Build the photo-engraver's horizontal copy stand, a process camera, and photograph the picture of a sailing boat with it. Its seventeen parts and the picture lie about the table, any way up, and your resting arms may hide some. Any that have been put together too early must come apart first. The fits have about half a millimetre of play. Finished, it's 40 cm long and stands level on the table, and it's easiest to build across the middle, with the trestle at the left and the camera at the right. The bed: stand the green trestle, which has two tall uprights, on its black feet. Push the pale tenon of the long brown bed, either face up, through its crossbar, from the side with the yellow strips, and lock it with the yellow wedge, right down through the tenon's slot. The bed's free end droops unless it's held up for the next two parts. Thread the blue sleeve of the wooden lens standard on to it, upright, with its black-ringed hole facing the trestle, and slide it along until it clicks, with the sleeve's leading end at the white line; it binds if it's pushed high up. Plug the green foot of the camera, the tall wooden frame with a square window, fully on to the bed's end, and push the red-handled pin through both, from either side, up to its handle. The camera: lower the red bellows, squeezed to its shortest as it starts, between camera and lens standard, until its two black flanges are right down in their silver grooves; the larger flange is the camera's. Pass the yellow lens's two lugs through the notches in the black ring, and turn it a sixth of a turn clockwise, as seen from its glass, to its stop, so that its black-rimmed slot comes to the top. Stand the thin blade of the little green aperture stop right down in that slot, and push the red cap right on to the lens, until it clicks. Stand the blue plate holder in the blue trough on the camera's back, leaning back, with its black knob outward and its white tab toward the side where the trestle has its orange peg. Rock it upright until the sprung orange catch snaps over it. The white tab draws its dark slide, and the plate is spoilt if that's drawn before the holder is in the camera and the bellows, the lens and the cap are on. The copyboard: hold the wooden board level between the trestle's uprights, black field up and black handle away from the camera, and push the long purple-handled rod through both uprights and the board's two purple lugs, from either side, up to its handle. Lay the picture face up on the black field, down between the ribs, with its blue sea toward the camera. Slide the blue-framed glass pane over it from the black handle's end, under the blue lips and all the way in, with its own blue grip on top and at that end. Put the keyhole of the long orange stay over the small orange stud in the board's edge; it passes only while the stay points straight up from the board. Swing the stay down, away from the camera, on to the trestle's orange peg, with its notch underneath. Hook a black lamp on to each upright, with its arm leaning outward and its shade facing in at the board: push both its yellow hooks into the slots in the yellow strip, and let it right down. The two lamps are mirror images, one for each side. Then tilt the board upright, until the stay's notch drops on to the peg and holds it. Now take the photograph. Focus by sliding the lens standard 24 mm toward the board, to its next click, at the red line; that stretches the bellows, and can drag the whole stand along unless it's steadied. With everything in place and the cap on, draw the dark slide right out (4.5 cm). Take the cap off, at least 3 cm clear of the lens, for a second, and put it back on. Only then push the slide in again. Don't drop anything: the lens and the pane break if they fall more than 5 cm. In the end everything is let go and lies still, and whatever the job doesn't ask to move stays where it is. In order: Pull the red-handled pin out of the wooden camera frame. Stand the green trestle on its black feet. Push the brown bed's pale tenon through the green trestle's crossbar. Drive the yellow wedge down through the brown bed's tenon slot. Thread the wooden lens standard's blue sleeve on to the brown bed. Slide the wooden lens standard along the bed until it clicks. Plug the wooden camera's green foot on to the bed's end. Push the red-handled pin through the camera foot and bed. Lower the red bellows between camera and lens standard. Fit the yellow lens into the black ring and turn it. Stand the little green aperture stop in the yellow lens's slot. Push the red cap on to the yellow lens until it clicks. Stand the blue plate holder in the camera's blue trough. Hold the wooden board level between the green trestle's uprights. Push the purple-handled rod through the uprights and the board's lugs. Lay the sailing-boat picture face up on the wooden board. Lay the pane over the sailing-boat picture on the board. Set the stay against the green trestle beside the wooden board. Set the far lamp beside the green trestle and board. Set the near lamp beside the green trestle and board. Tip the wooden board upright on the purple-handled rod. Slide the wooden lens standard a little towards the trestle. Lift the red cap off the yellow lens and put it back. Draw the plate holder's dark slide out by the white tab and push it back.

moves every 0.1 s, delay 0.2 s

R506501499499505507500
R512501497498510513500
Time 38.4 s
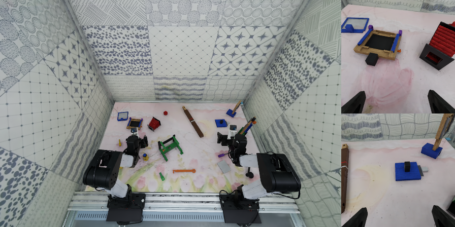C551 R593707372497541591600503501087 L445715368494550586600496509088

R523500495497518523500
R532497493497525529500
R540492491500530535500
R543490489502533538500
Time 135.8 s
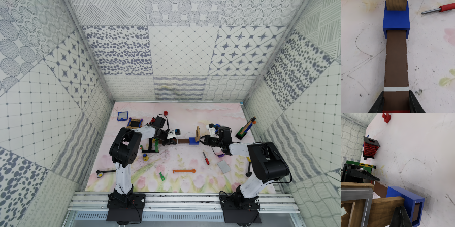C551 R545712362424549543561577520000 L508719360572570501501500400030

R493501504
R493500504502502499500
R494500504502502499500
R494499504502502499500
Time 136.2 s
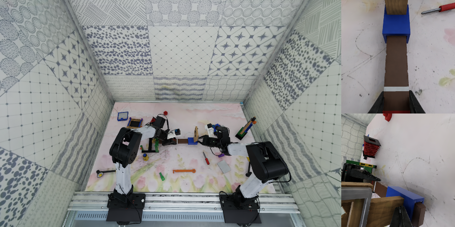C551 R542713362424549543561577520000 L508719360572570501501500400030

R493499504502502499500
R493499504502502499500
R493499504502502499500
R493499505502502499500
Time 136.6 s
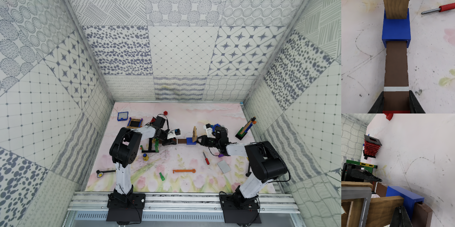C551 R540713362424549543561577520000 L508719360572570501501500400030

R493499505502502499500
R493499505502502499500
R492498506502502499500
R493497506502502499500
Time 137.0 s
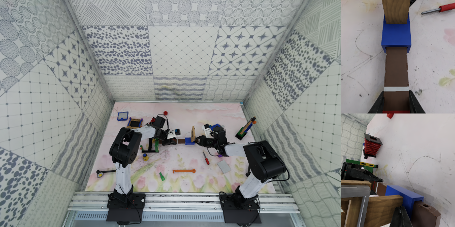C551 R538713361424549543561577520000 L508719360572570501501500400030

R492497506503502499500
R491497507502502499500
R492497507502502499500
R491497507502502499500
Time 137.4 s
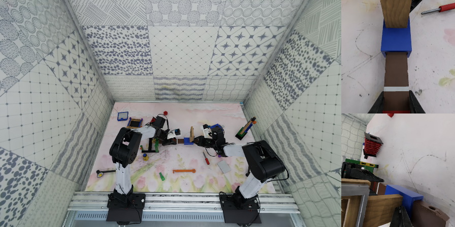C551 R535713361424549543561577520000 L508719360572570501501500400030

R491497507502502499500
R491497507502502499500
R491497507502502500500
R491497507502502500500
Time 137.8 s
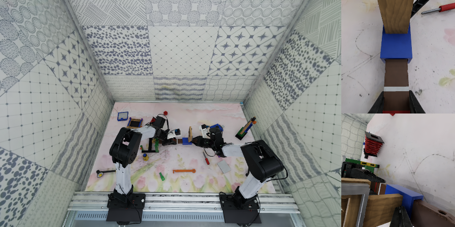C551 R533713361424549543561577520000 L508719360572570501501500400030

R492497507502502499500
R491497507502502499500
R491497507502502499500
R492497508502502499500
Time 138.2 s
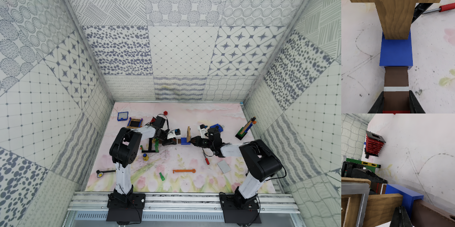C551 R530713361424549543561577520000 L508719360572570501501500400030

R491497507502502499500
R491497507502503499500
R491497507502503499500
R491497507502502499500
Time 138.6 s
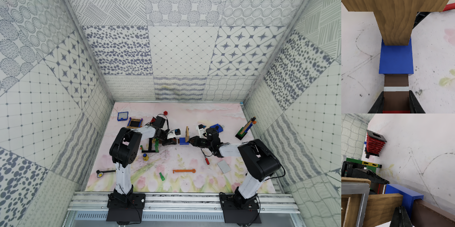C551 R528713361424549543561577520000 L508719360572570501501500400030

R491497507502502500500
R491497507503502500500
R494498507503502499500
R496498507
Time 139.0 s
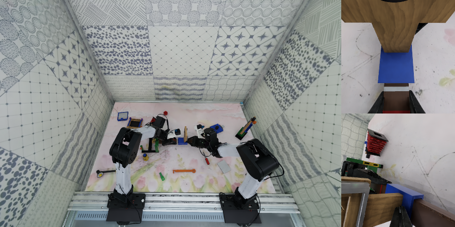C551 R525713360424549543561577520000 L508719360572570501501500400030

R498498507
R498498507
R498498507
R498498507
R499498506
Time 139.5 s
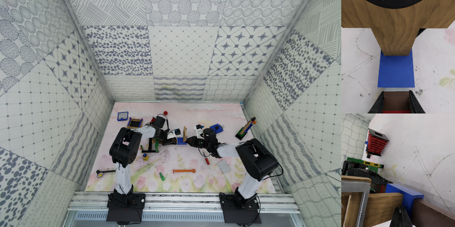C551 R525713361424549544561577521000 L508719360572570501501500400030

R500498505
R500498503 L501500498
R500498502 L501500498
R500498501 L501500498
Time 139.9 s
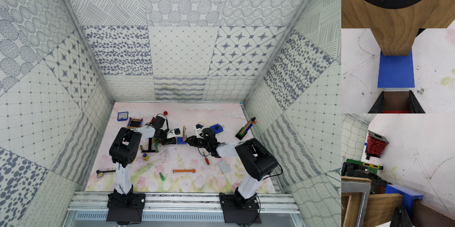C551 R524713362425549545562576521000 L508719360572569502502501400030

L501500498
L501500498
L501500498
L501500498
L500500498
hold
L501500498
L500500498
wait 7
R509497498500500499500
R518495495500502497500
R533486510504509493500
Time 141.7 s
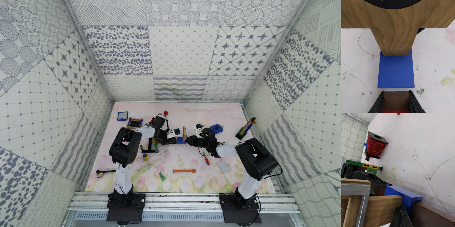C551 R524713362426549545562575520000 L508719360572569502501501400030

R545481524509516489500
R557478538511523484500 L497500503
R562476545512527481500 L496501503
R566469546513529480539 L496501503
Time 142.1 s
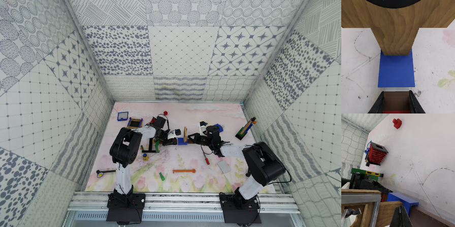C551 R534706367434549556569570519000 L509719359572569500500500400030

R569465545513530480539 L497500503
R574465537511531480525 L498500502
R577467532509532479500 L498500502
R582469522506533479500 L498500502
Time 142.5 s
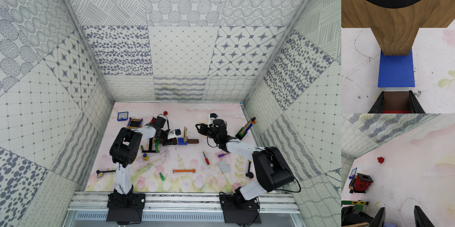C551 R552693382461548578582556507039 L509719359572569500500500400030

R585471514503533479500 L498500502
R590476502499534478500 L498500501
R592481493496535478500
R592487482492535478500
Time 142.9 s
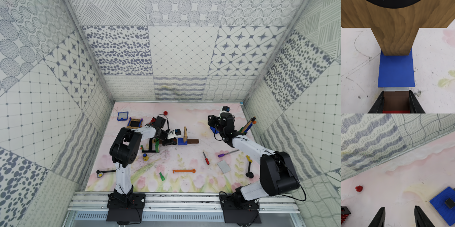C551 R575683389495547588590541484039 L509719359572569500500500400030

R591490473489535479500
R589490465487534480500
R586488458486533480500
R573487458488529482500
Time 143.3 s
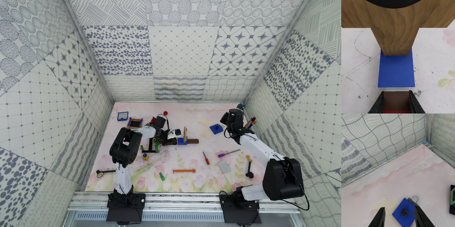C551 R600678384531550581585522453039 L509719359572569500500500400030

R561487460489525484500
R544489469492519488500
R532490477495514492500
R521493484497509494500
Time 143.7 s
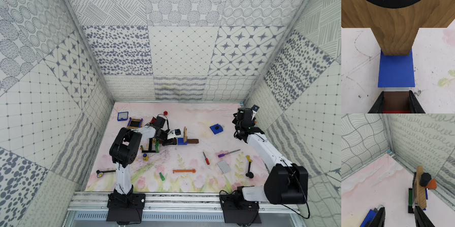C551 R618673375555551566574506433039 L509719359572569500500500400030

R514494488498506496500
R511495491499505496500
R510495492499505497500
R509495493500504497500
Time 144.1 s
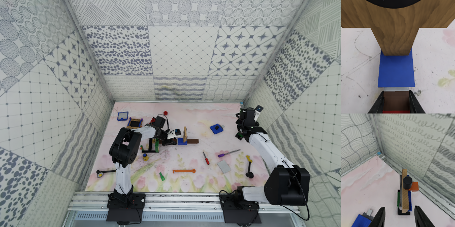C551 R621673373559551562571503430039 L509719359572569500500500400030

R509495493500504497500
R507496494500504498500
R505498496500503498500
R502500498
